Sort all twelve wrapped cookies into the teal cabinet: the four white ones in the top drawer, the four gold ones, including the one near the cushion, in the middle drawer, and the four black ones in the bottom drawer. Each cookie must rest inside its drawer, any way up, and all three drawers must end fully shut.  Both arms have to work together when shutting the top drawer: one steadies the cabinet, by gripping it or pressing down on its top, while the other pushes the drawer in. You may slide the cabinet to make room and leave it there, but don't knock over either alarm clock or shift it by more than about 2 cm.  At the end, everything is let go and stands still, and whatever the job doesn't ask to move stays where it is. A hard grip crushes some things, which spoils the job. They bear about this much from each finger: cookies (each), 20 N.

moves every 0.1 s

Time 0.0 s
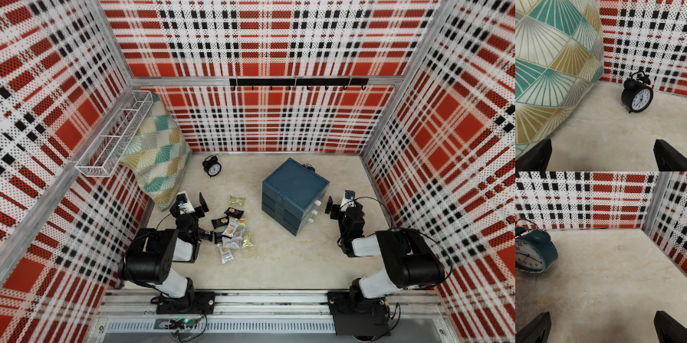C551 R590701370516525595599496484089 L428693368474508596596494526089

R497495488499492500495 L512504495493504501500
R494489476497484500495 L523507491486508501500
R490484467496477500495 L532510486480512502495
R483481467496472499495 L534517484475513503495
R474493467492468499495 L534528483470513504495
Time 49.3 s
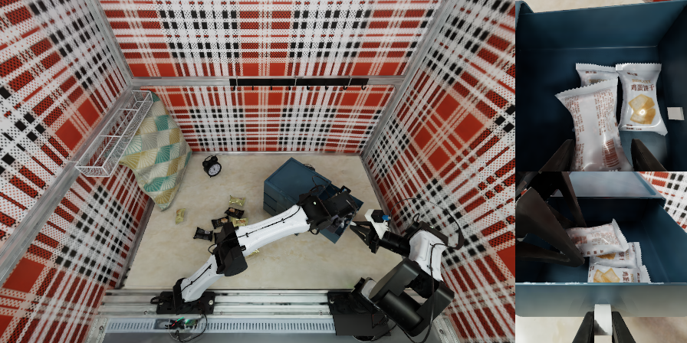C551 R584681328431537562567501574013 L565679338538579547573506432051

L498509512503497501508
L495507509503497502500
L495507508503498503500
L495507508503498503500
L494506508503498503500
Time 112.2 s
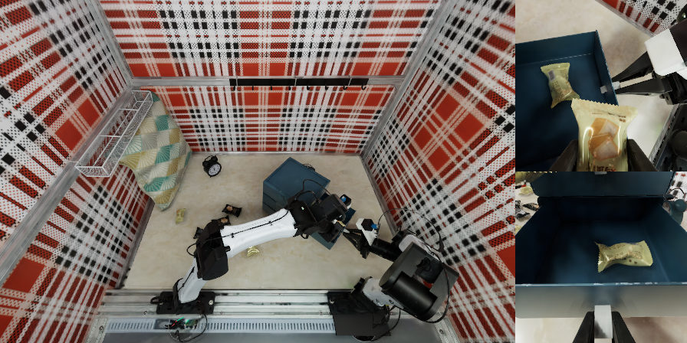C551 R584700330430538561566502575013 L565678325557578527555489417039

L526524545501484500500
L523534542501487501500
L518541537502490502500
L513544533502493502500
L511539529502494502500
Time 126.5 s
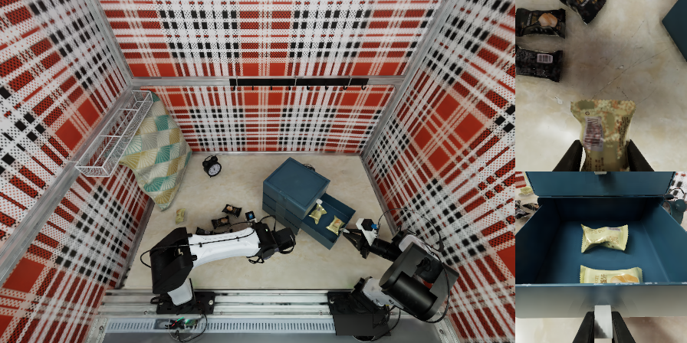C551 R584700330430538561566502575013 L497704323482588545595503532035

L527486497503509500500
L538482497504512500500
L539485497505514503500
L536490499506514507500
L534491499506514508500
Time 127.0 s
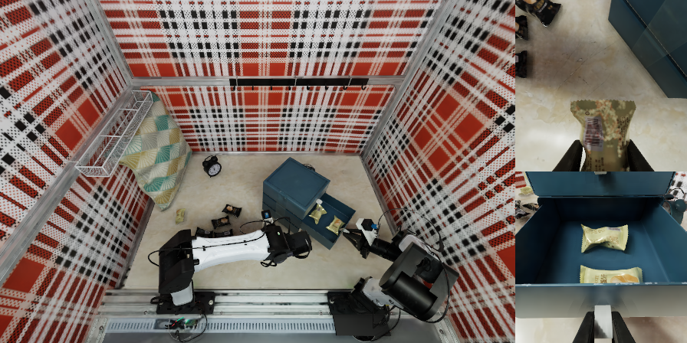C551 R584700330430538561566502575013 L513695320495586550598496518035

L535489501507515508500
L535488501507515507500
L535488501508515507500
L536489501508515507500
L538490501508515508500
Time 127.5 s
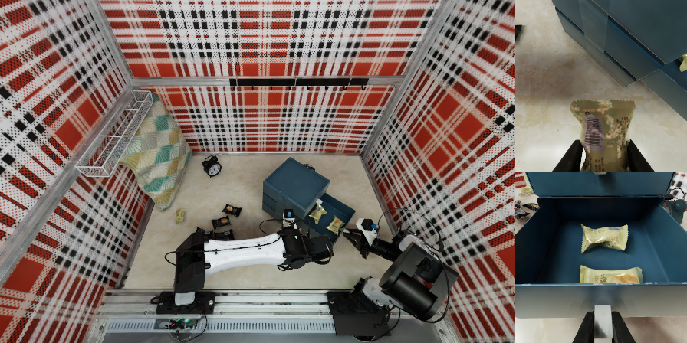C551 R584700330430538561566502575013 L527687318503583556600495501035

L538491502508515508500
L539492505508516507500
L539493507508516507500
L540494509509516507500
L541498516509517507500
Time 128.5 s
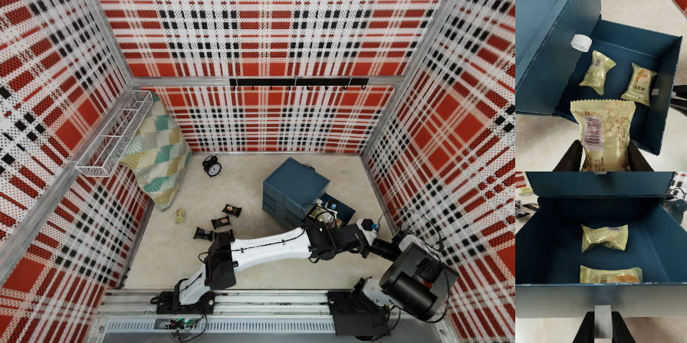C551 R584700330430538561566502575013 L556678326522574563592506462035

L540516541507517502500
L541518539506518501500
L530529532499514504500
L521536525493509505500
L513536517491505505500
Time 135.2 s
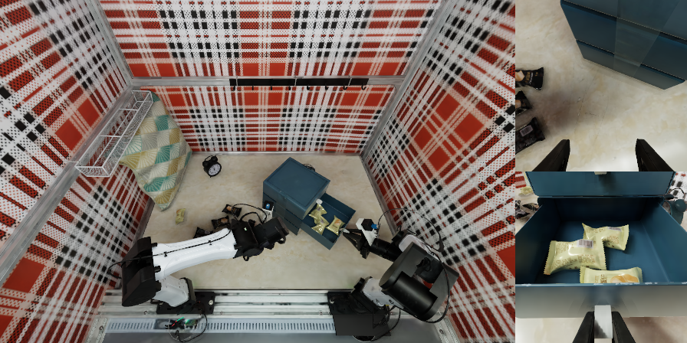C551 R584700330430538561566502575013 L505688328515579559595506469057

L459506510499498498500
L459507511498498498500
L459508510498498498500
L460508510499499498500
L460508509499499499500
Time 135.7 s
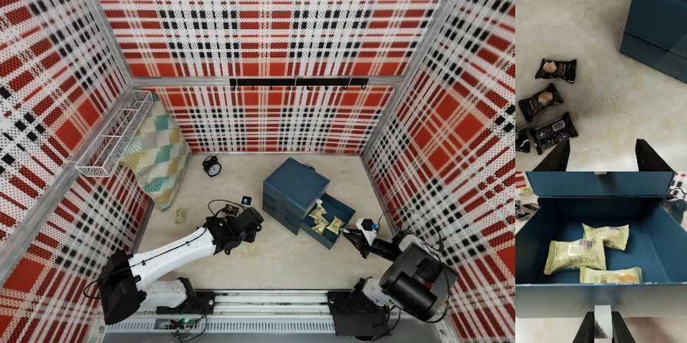C551 R584700330430538561566502575013 L486692334510581557597504476057

L461508509499500499500
L462508509499500499500
L462509509499500498500
L463510509499500498500
L463509509499501498500
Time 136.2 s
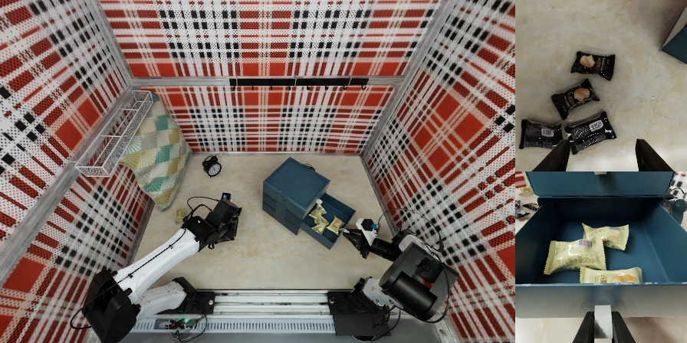C551 R584700330430538561566502575013 L468695339506583555599503484057

L464509509499501499500
L465508509499502499500
L465509509500502499505
L465509510500502498505
L465509510501502498500
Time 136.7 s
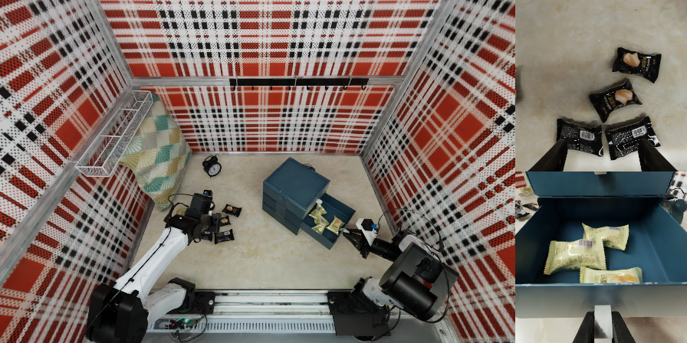C551 R584700330430538561566502575013 L450699344502586552600503491061

L466508511501502498500
L466509511500503499500
L467511511500503499500
L466511512500503499500
L466508514501503499500
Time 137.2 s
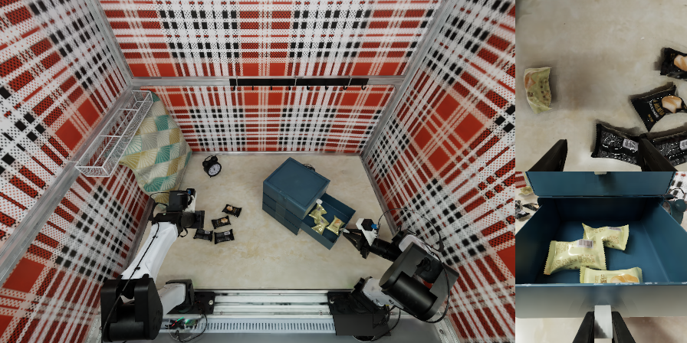C551 R584700330430538561566502575013 L433704347500588547600502496061

L466506516502502499500
L467501518503502500500
L469497520505502500500
L473496519505502500500
L477497516505503500500
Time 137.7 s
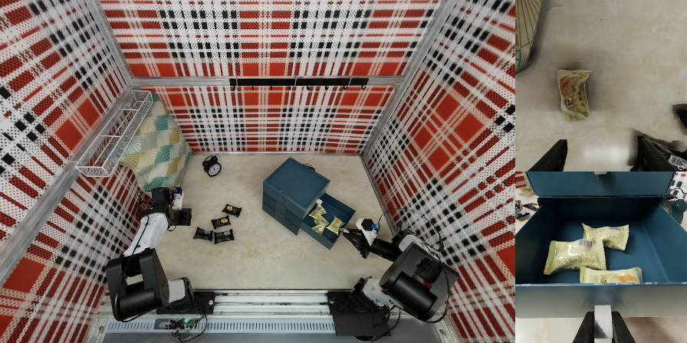C551 R584700330430538561566502575013 L419707351499590544600501500061

L485496513505503500500
L488496511505503500500
L490495511505502500500
L489495511504501500500
L490495510504501500500
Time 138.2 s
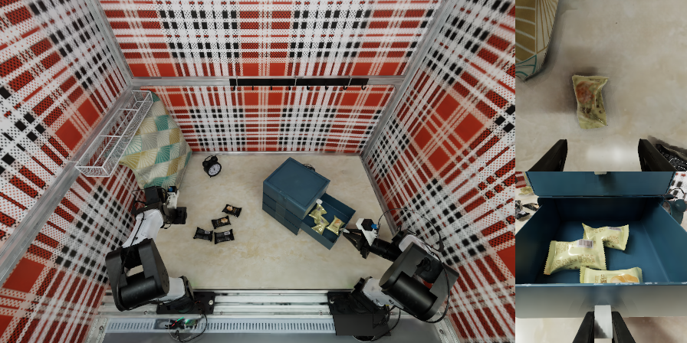C551 R584700330430538561566502575013 L414708353499590544600501500061

L491495510504501500500
L492496508504501499500
L492496508504501499500
L493496508504501499500
L496495508504501500500
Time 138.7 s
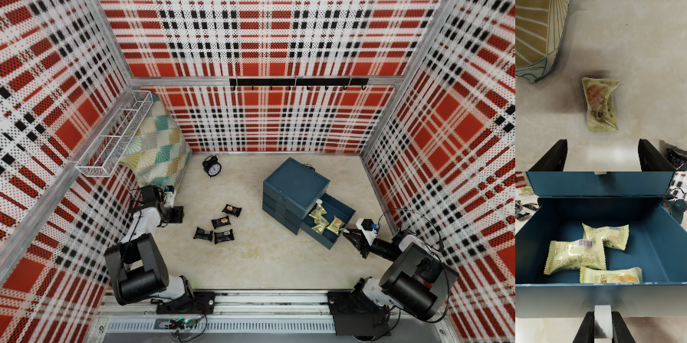C551 R584700330430538561566502575013 L411709354499590544600501501061

L498494507504502500500
L499494506504502500500
L500494506504501500500
L500495506504501499500
L500495506504501499500
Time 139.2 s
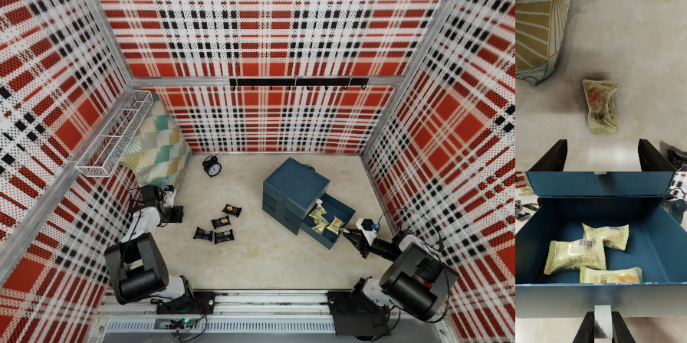C551 R584700330430538561566502575013 L411709355499589545600501500061

L500495505504501500500
L499496504
L500497502
L500498501
hold
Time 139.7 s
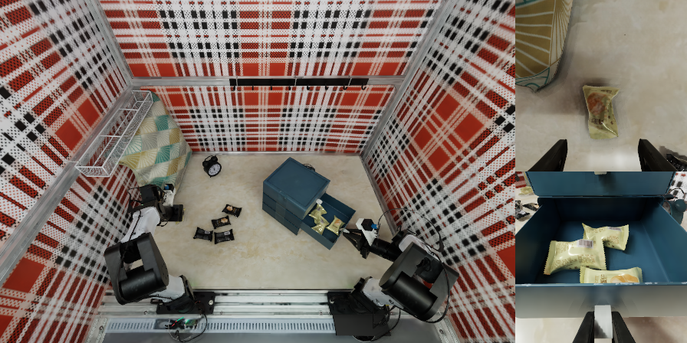C551 R584700330430538561566502575013 L411708356500588547600501499061

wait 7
L500501498
hold
hold
L500502498
L500502498
L500502498
L501502499
L500515506499496499500
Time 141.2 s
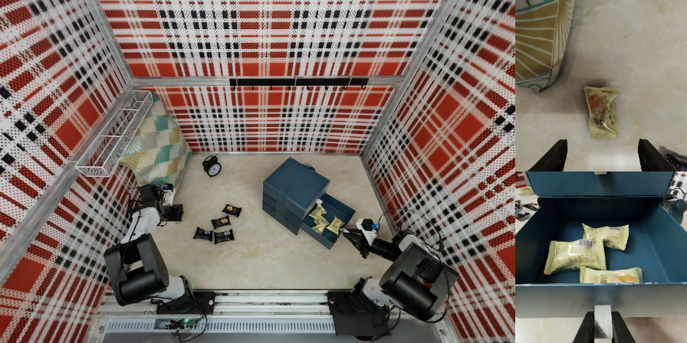C551 R584700330430538561566502575013 L410707356499588548600501499061

L499528513499492499500
L499538519499489499500
L498542516499491500500
L498537513500494501500
L496528510502496502500
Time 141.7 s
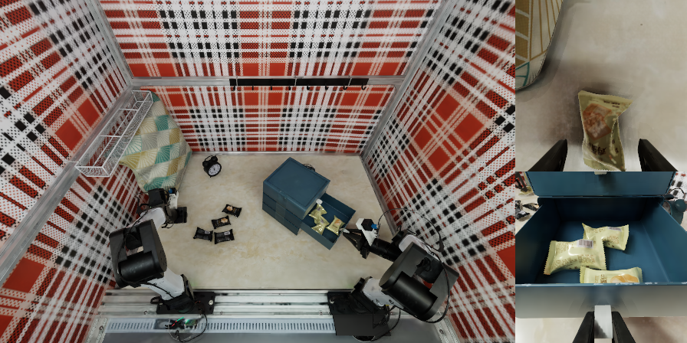C551 R584700330430538561566502575013 L410720359497589545600500507061

L496522509502497502500
L498514507502498501500
L499509506
L499507505501498500495
L500507503500498500495
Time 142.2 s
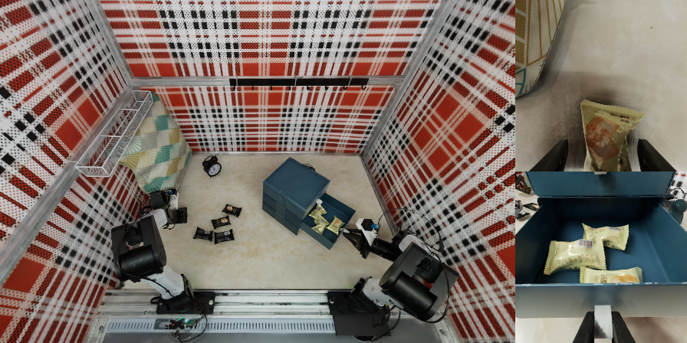C551 R584700330430538561566502575013 L409723361495587548600501508058

L501508501499498500495
L502509499498499500495
L502509499498499500495
L502508499498499500495
L501504500499499500495
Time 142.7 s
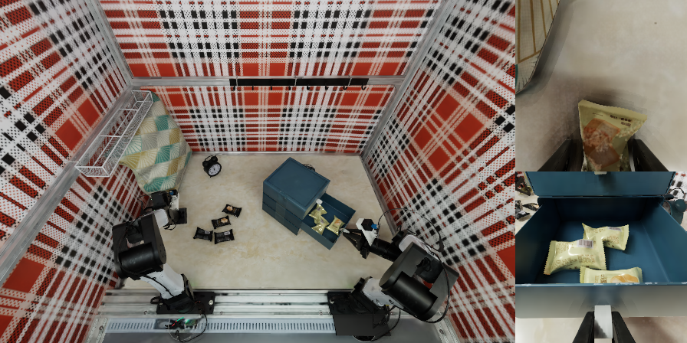C551 R584700330430538561566502575013 L410725361495588547600501509050

L500501500499500500495
L499500501500500500495
L500500500500500500495
L500499500500500500495
L500500500500500500495
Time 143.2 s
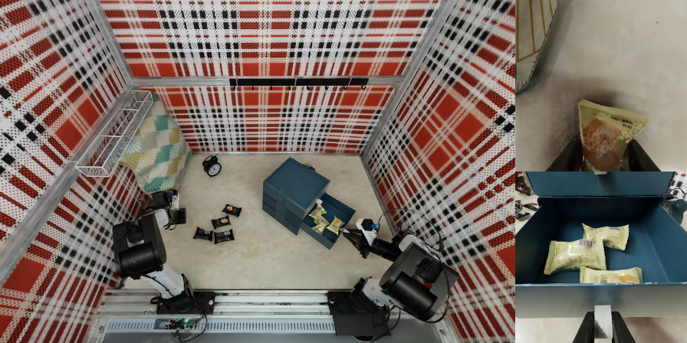C551 R584700330430538561566502575013 L410725361495588547600501509041

L500500500500500500495
L500500500500500500495
L500500500500500500495
L500500500500500500495
L500500500500500500495
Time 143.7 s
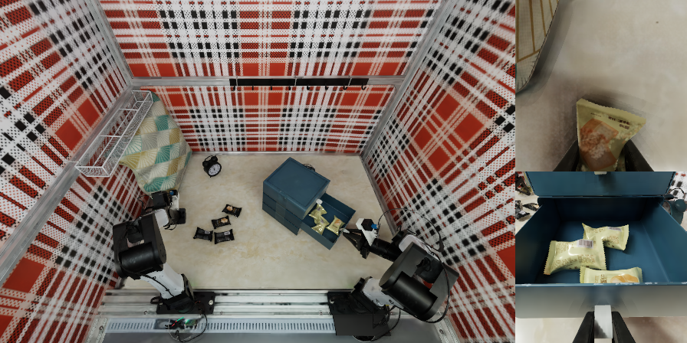C551 R584700330430538561566502575013 L410725361495588547600501509033

L500500500500500500495
L500500500500500500495
L500500500500500500495
L500500500500500500495
L500481500500500500508
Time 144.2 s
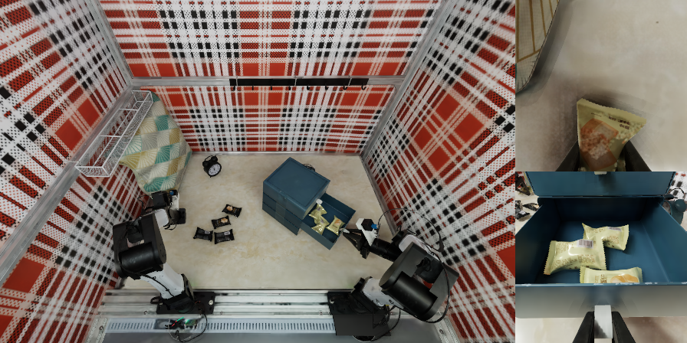C551 R584700330430538561566502575013 L410725361495588547600501509031

L501462500
L506442498
L511426498
L512443495
L510468490
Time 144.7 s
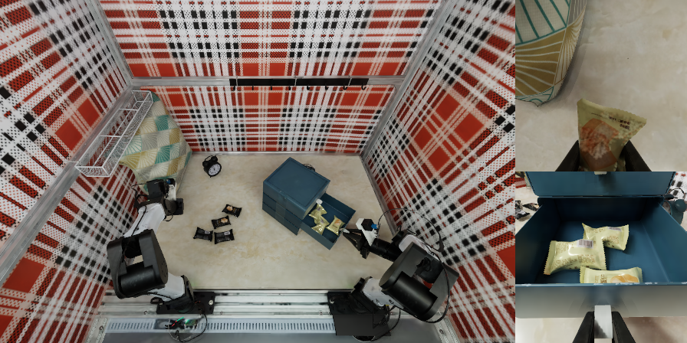C551 R584700330430538561566502575013 L412705363494586551600502508031

L505492487495499498500
L503498490495499498500
L501495496
L500492499
L499491502
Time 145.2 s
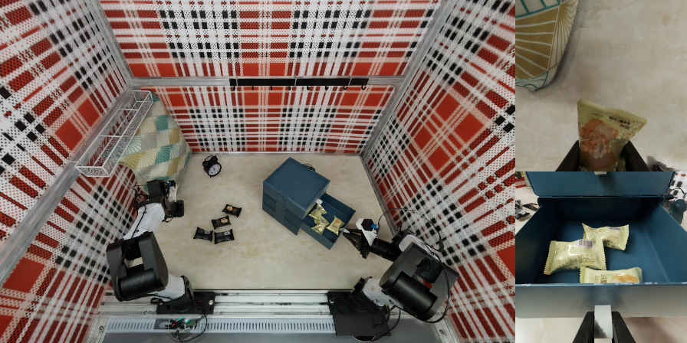C551 R584700330430538561566502575013 L413706359495589545600501509031

L499491502
L499491503
L499493502
L499495501
L500496500
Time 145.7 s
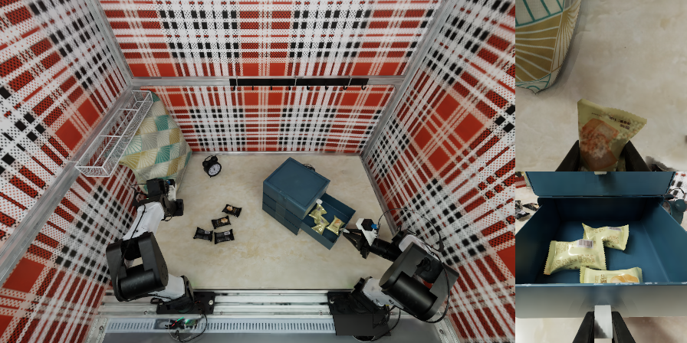C551 R584700330430538561566502575013 L413705360495589546600501509031

L500497500
L500498500
hold
hold
hold
L514498496500503500500
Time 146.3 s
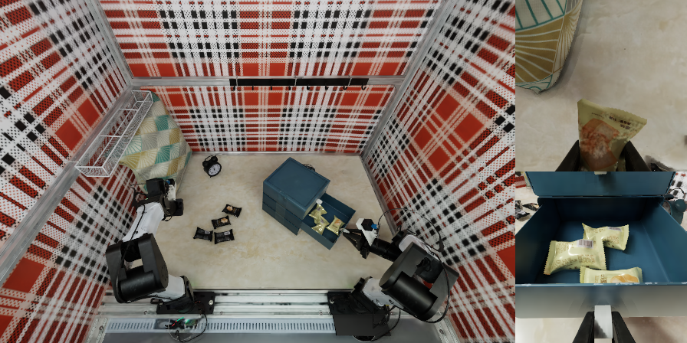C551 R584700330430538561566502575013 L413704360495588547600501509031

L528495491500505499500
L540494487500506498500
L544498482499506497500
L543504478496505497500
L541506478495505497500
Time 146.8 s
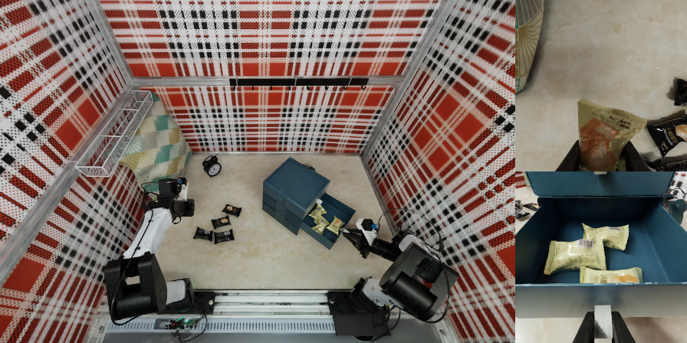C551 R584700330430538561566502575013 L429698357501586551600499498031

L541505478495505498500
L540505478496504498500
L539505478496504498500
L538505478495503498500
L537505479495503498500
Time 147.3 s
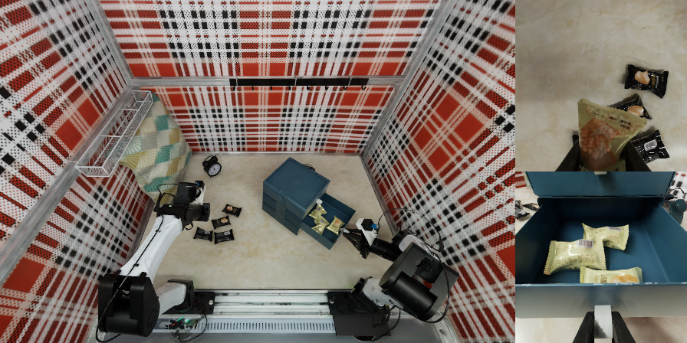C551 R584700330430538561566502575013 L447695351509586550599496487031

L537505480495503499500
L536504480496503499500
L536502481497503499500
L535500483498503499500
L535499485498502499500
